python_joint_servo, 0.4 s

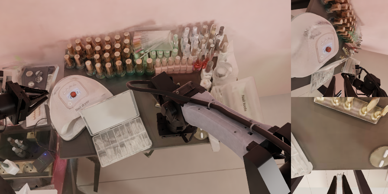R joints 29 106 72 -53 3 28, 305 -70 56, 7 -1 -100, 1 -100 1, 7. L joints 28 108 81 -52 58 -15, 400 282 166, 49 -69 -53, 32 -42 85, 12. Camera 42 36 823, 45 -4 -89, -9 -100 0
right.servo_j([0.503, 1.857, 1.263, -0.927, 0.050, 0.494])
right.gripper.move(0.007)
left.servo_j([0.484, 1.878, 1.414, -0.913, 1.008, -0.256])
left.gripper.move(0.012)

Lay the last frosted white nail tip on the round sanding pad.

right.servo_j([0.351, 1.804, 1.221, -0.910, 0.068, 0.439])
right.gripper.move(0.002)
